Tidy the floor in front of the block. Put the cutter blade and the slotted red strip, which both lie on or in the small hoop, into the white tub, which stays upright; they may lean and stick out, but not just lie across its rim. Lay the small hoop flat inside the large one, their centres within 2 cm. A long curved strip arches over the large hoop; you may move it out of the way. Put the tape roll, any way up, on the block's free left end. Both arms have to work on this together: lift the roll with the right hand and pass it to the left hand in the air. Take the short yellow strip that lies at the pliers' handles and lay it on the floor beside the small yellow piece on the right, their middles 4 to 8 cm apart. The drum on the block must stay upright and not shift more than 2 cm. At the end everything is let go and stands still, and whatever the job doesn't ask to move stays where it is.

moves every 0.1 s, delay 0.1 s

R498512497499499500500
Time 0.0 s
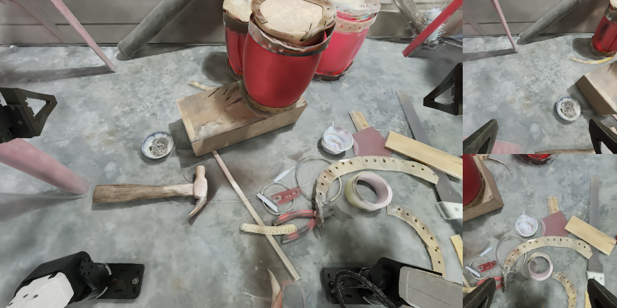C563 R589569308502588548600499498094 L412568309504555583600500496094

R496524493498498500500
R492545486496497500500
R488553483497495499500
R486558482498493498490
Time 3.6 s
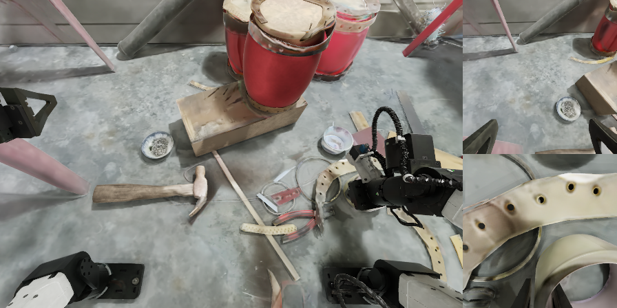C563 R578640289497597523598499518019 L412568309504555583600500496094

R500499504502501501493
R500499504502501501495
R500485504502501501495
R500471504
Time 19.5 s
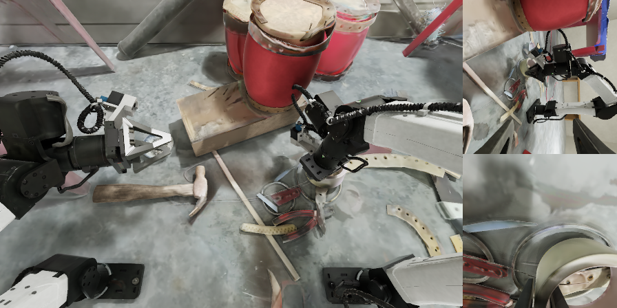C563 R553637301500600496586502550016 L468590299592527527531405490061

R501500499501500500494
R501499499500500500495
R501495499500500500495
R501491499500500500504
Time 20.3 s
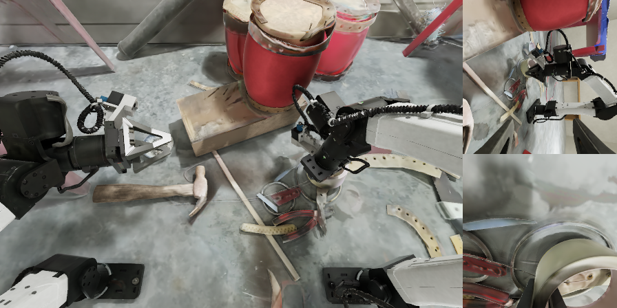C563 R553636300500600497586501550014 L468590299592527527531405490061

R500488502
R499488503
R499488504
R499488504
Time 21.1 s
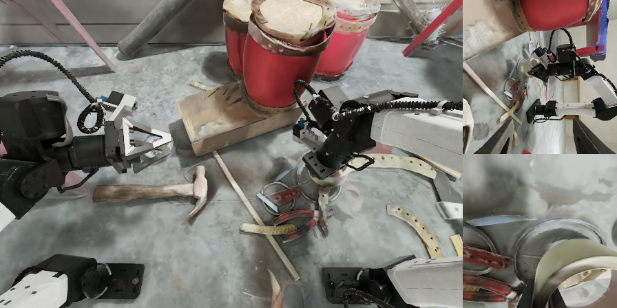C563 R553633301500600497586501550014 L468590299592527527531405490061

hold
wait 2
R495496500500503505500
R491493498500505511500
R486488497500507517500
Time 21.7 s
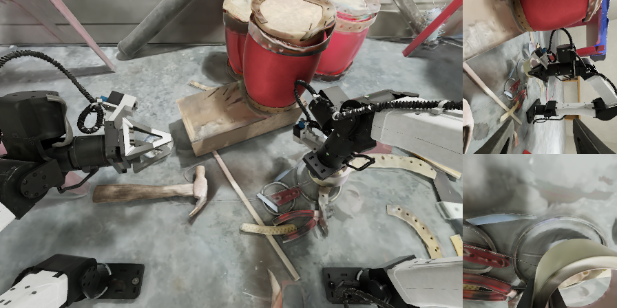C563 R553633301500600497587502550014 L468590299592527527531405490061

R482486494499509522500
R478487492498509525500
R476489489496510526500
R474490487495510527500
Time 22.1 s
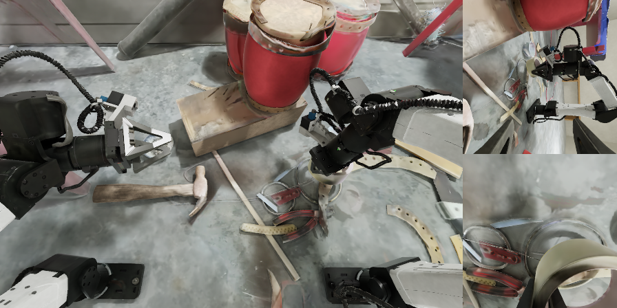C563 R551627302481598501589517543014 L468590299592527527531405490061

R473491486494510527500
R473491488495510527500
R474490490496510527500
R478494493496508521500
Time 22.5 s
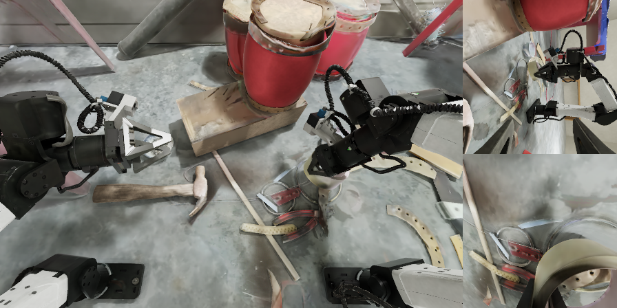C563 R547623298464593500587534536014 L468590299592527527531405490061

R482497497497505515500
R485500499498503511500
R488501500499502509500
R489502500499502508500
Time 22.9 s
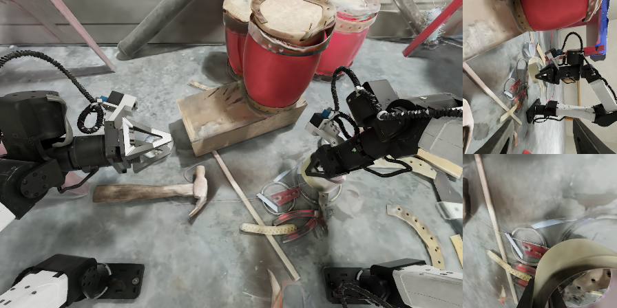C563 R545622297455589500585542532014 L468590299592527527531405490061

R490502499499502507500
R492502499499502506500
R494501500499501504500
R496499501
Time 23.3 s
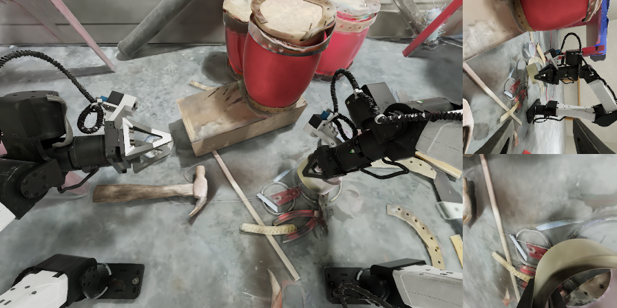C563 R543622297451587500583547530014 L468590299592527527531405490061

R498499501
hold
hold
hold
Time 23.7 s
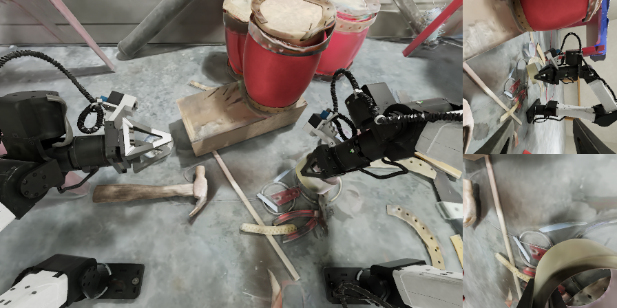C563 R542622297449586500583548529014 L468590299592527527531405490061

R494495499500502504500 L506501500499500498500
R487488499500504509500 L511503499497500496500
R479480498499506516500 L516504499496500494500
R473473497499508520500 L517505502496499493500
R469469496499509523500 L517503505496498492500
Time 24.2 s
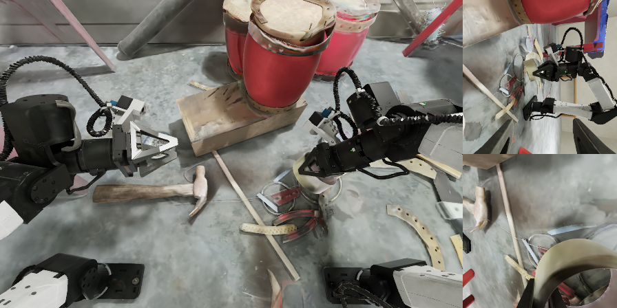C563 R539619297442582502579556525014 L472591297594525522527404493061

R466468496499509524500 L517501507497497492500
R465467497499509525500 L516500508498496491500
R465466499499510526500 L515498508499495491500
R465464500500510526500 L509496509500495493500
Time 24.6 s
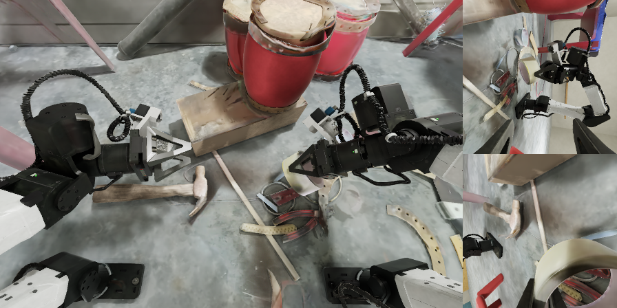C563 R530611295427567507568572516014 L478594296596520518520402500061

R465462502500510526500 L504493510502495495500
R464460504501510527500 L500492510503495497500
R465459506502510527500 L499495507503495498500
R466457506502511527500 L499497506502495499500
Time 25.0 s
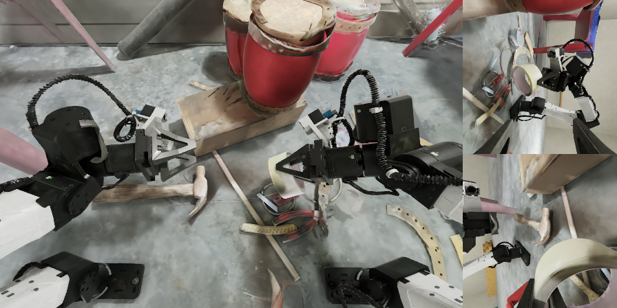C563 R521604293414550514551586507014 L480594296597516519516401501061

R466453508503511527500 L499498506502496499500
R467450510505512528500 L499499504502497499500
R469449513506514528500 L499499503
R471448514506516528500
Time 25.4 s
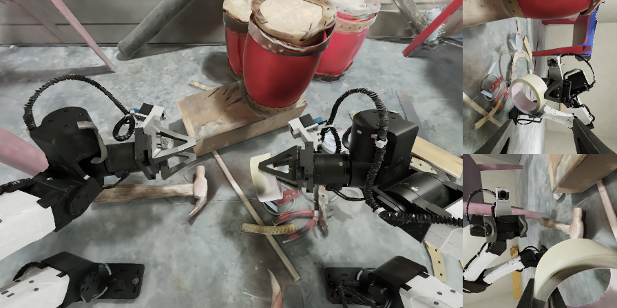C563 R509596290406528519528596499014 L480593298596515522515401499061

R473445515507518528500
R482452516508516523500
R486457518507516521500
R490463518506516519500
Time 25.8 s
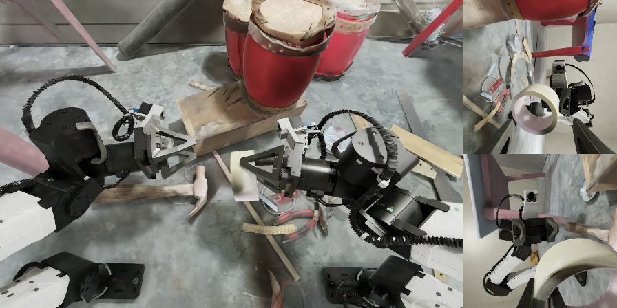C563 R501587290404510527510599498014 L480593298596514523515401499061

R489465514505514518500
R491468513505513517500
R497472513506512514500
R499474513506511512500
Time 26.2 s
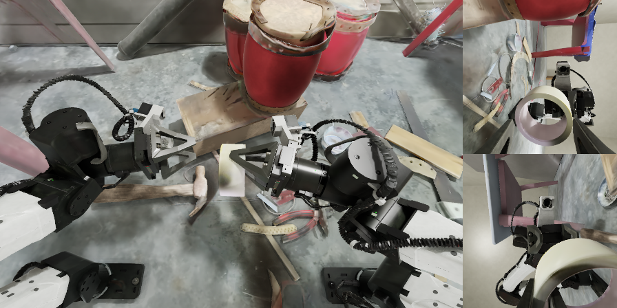C563 R497583290405501531500600497014 L480593298596514523515401499061

R499475511506511512500
R497475510505510512500
R497476509505509512500
R498475509505510512500
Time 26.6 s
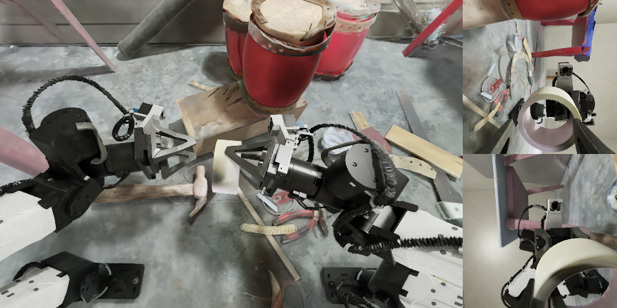C563 R495581291406496535495600497014 L480593298596514523515401499061

R499475509505510511500
R500476508505509510500
R503478510505508509500
R504480510505507508500
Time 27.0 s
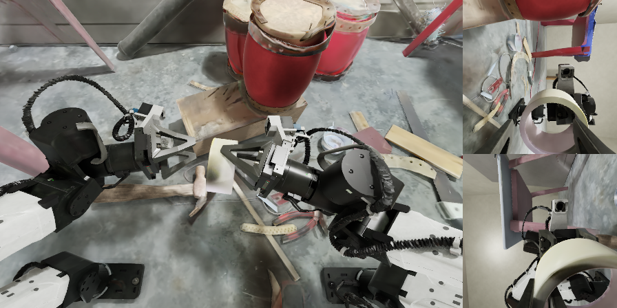C563 R493579291408493538491600497014 L480593298596514523515401499061

R503481509506507507500
R503481509506507507500
R503481509506507507500
R503482507505505506500
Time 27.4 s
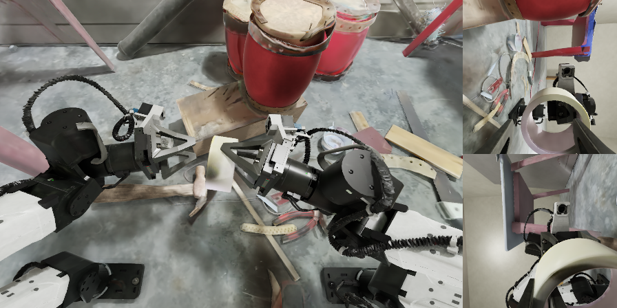C563 R494578292409491540489599498014 L480593298596514523515401499061

R503484504505504505500
R502487502504502504500
R500490501503501503500
R500494500
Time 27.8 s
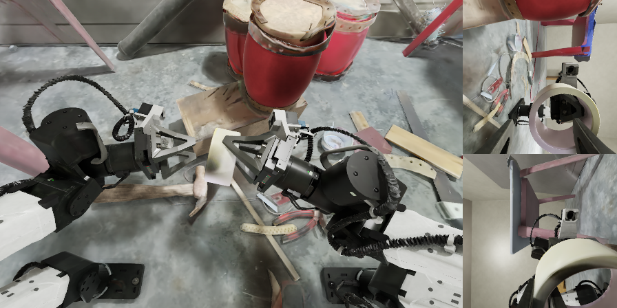C563 R494575293411486543485599501014 L480593298596514523515401499061

R499497499
hold
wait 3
L505504497
L511507494
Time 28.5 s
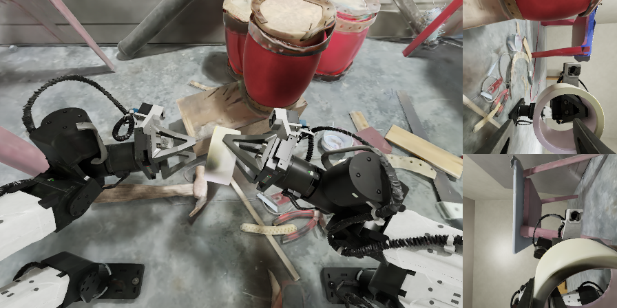C563 R494574293411484543484599502014 L480593298596514522515401499061

L517508493
L520504495
L521498499503498498500
L521495501503497498500
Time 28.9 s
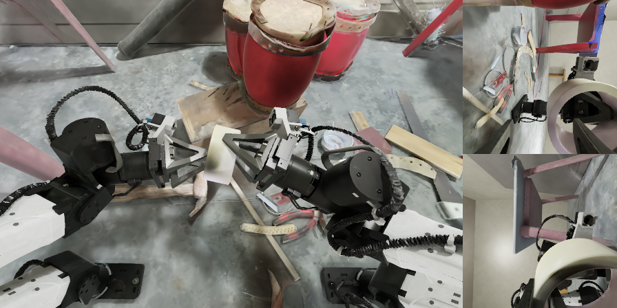C563 R494574293411484543484599503014 L486599294597518519518402501061

L520492502503497497500
L519491503503496497500
L513490504503496496489
L507488506503497496489
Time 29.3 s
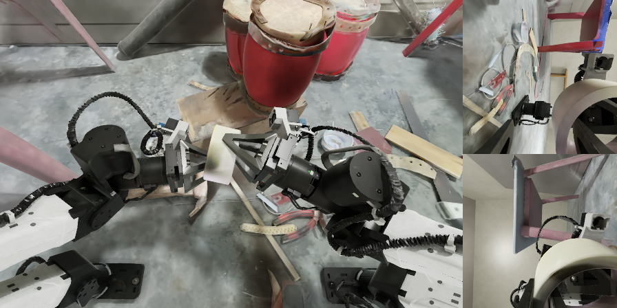C563 R494574293411484543484599503014 L492600292596519520519402502056

L502487507503497496473
L501488505503498496478
L501489504502499497477
R501496500 L501491503501499497488
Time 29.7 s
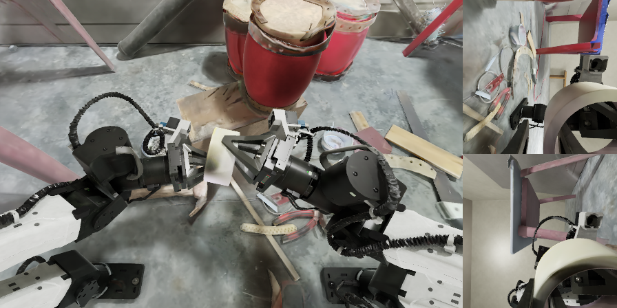C563 R494576293411487543486599501014 L492599293596517521518402500027

R501495500 L501493502501499498488
R501494500 L501495502500499499493
R501494500 L501496502500499499494
R501495500 L501496502500499499495
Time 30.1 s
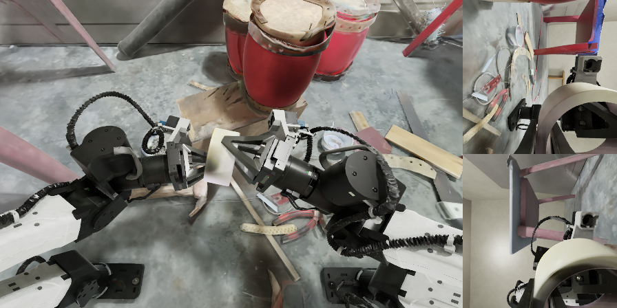C563 R494576293411487543486599501014 L493598293596516522516401499014

R501495500 L501497502501499499495
R501495500 L501497502501499500495
R501495500 L500497502501499500504
R501497500 L500498501
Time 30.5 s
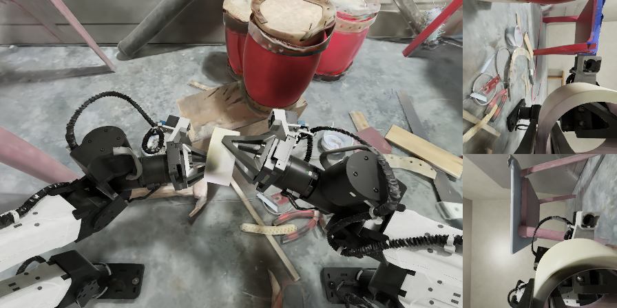C563 R494575293411486543486599502014 L493598294596515522516401499014

R501497500 L500498501
R501497500
R500498500
hold
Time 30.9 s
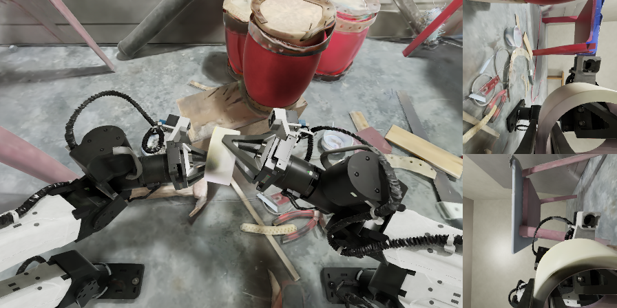C563 R494575293411485543485599502014 L493597294596515522515401498014

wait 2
L499502501
L499502501
L499502500
R500501500499500500538 L500502500
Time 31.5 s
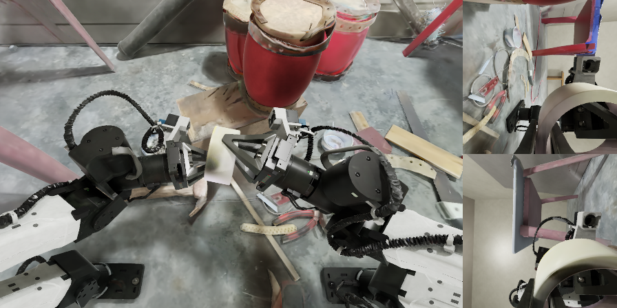C563 R494574293411485542484599503014 L493597294596514523515401498014

R500501500499500500538 L500502500
R500504501498500498522
R499511501496500496500 L501497498
R510513498496500496500 L501497498501502499500
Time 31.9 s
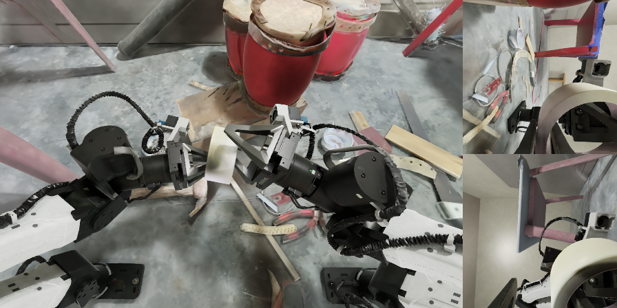C563 R494571293411481542481598505050 L493598294596517524517401501014

R521514496496500496500 L501497498501502499500
R532516493497499496500 L501497498501502499500
R539520490497499495500 L501497498
R533528490498495489500 L492497501501502500500
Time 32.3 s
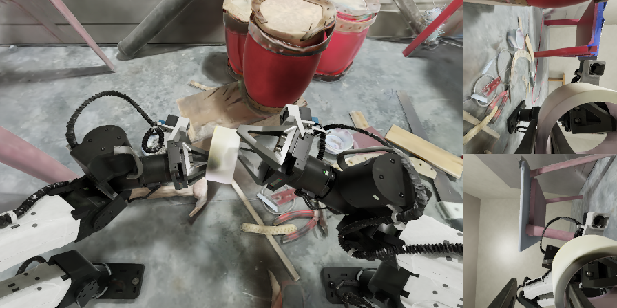C563 R501571292412481542481598505050 L493598294596516524517401500014

R525536490499491483500 L482497504501502502500
R510551490498486475500 L478496512503503508500
R501563489498484469500 L480492516506505514500
R497562487498482468500 L488491517508507519500
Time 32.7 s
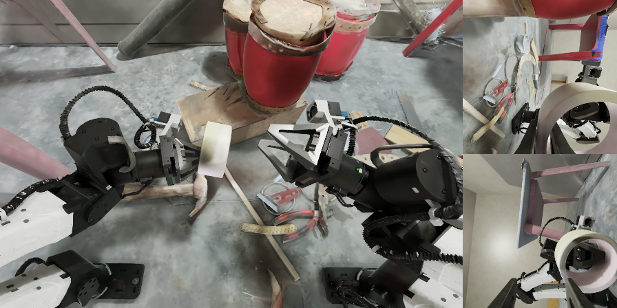C563 R510575293408490538493599510050 L487597300594523527523403501014

R497554487501482469500 L490499515507508522500
R499550488502482469500 L490512513504507525500
R500554488501482469500 L488522515501505527500
R503556487500482469500 L486525518501504529500
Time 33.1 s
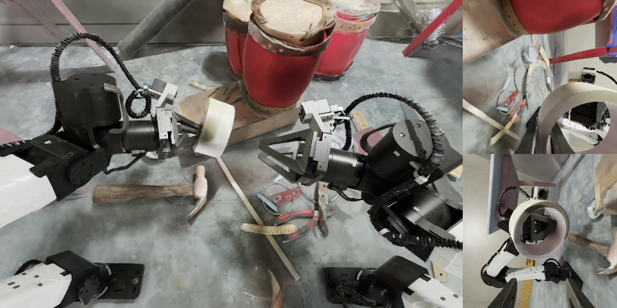C563 R509582292404509527514598516050 L486592307590536526539409489014

R505557486499482469500 L484523520502503529500
R507556484499483469500 L483521522503502529500
R508554482500482470500 L482521522503502528500
R509553481500482470495 L482521523503502528500
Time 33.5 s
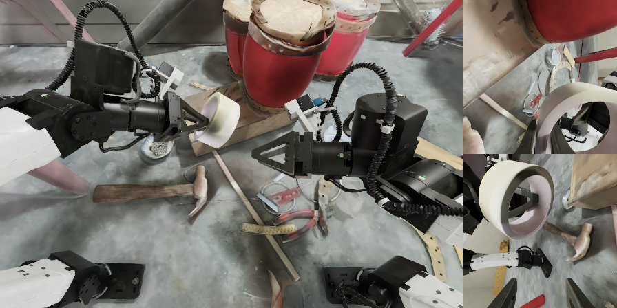C563 R509592293408536515539588526050 L483595316576559527564425484014

R511552481500483469495 L482521523503502528500
R512552481500484469500 L482521523503502529500
R513550480500484469500 L483520523503502529500
R514550480500484468500 L483520523502502528500
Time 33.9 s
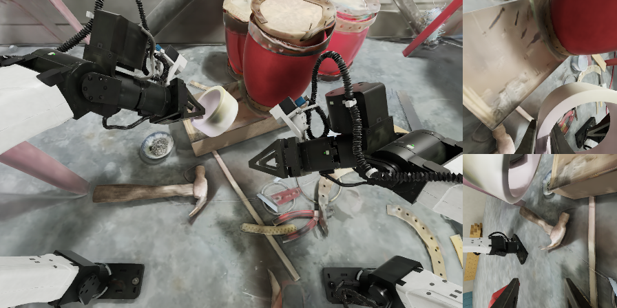C563 R509600293416554507553577536046 L480597325561573531579442480014

R516548481500484468500 L484520522502502528500
R517547481500484468494 L484521522502502529500
R518546481499485468494 L483521523502502529500
R519545480499485467494 L482521524503502529500
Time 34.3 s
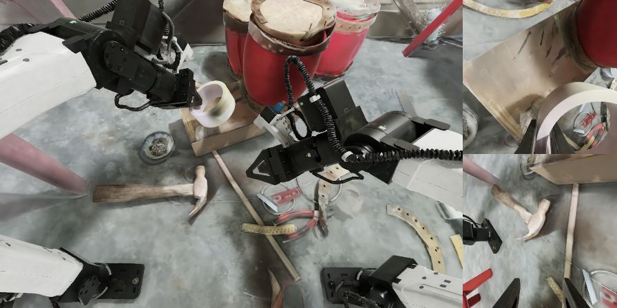C563 R509611293434575501565557550041 L477601336539585535592467477014

R521544480499485467500 L481522524502502529500
R522542481500485467500 L482521521502502527500
R524541482500485466500 L483519519501502525500
R525540482500485466494 L486516509500501518500
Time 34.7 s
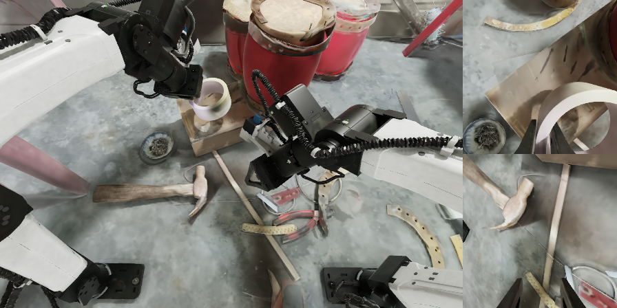C563 R509619292454589500570537561038 L474605345520590539596490474014

R526538483499485467494 L489511502499501512500
R527531483497489472500 L491509497497500508500
R527527483497490474500 L494508496497500506500
R527524483497491476500 L496508496497500505500
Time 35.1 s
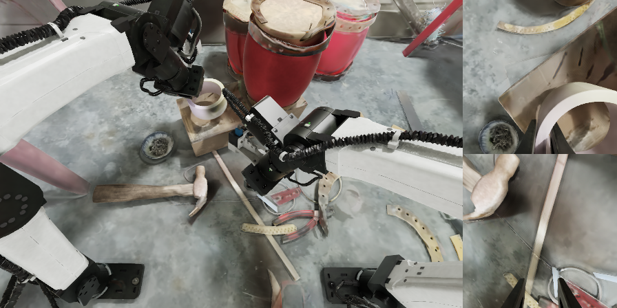C563 R509626292470595501569521569033 L472605347514590541596497474014

R525523482496491477500 L497509497497501504500
R525523482495491478500 L498508497497501503500
R525519482494493481500 L498506498498500502500
R525518482495493481495 L499502499
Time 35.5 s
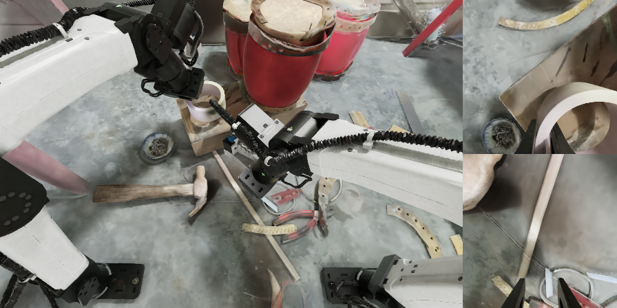C563 R510630292482598503567510574033 L471607346511592538596500473014

R525518482495493480495
R525519481495492479500
R525517482494494481500
R526514482493495484500
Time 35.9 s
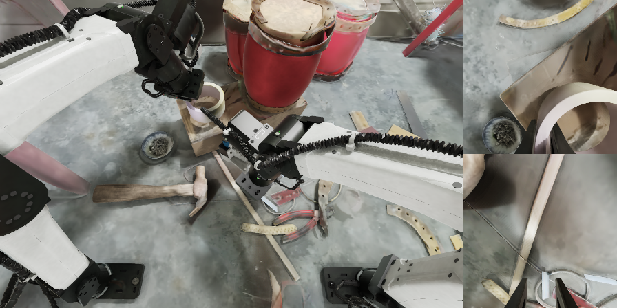C563 R510632292489599505564503576029 L471607346510592538596500474014

R526510482493496486500
R525510482492496487500
R524510482492497487500
R524510481492497487500
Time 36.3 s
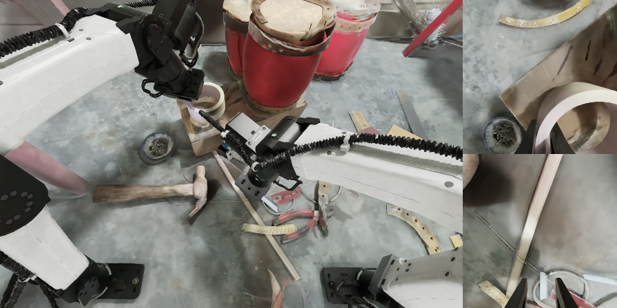C563 R511633292491599505564502577029 L471607346510592538596500473014

R522509482493497488500
R519506484494498490500
R515504487495499493500
R512504490495500495500
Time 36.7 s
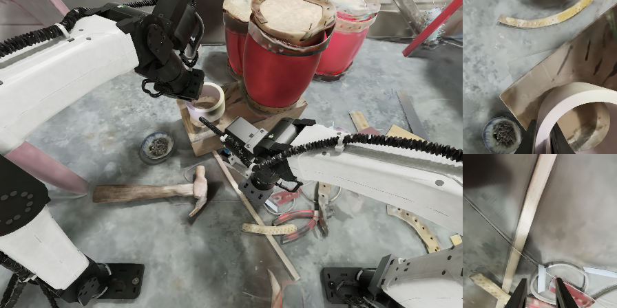C563 R514634289497600502562500578029 L471607346510592538596500473014

R508503493497500496500
R505503495498500498500
R503502497
R501502498
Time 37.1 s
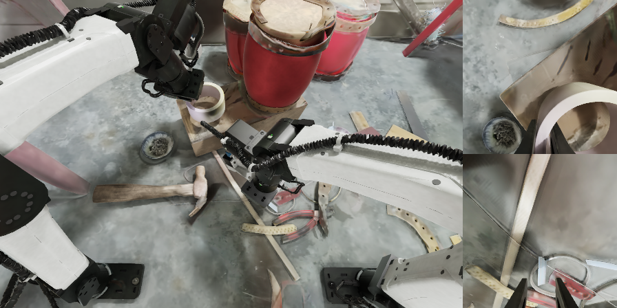C563 R516635288501600499562500578029 L471607346510592538596500473014

R501501499
hold
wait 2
R499511502 L500506501
R498522503 L501512501
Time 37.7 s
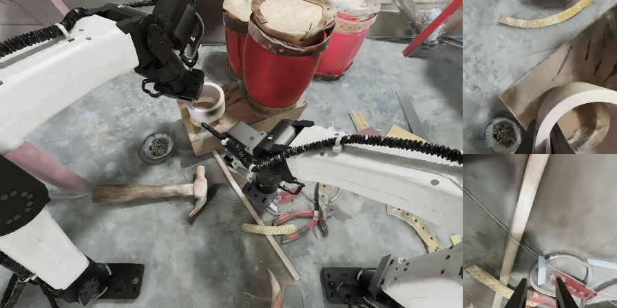C563 R517635287502600499562500578029 L471607346510592538596500473014

R497526504 L501518502
R495525507 L501523502
R493514509502499503500 L501520502
R492506509503500504500 L502515503
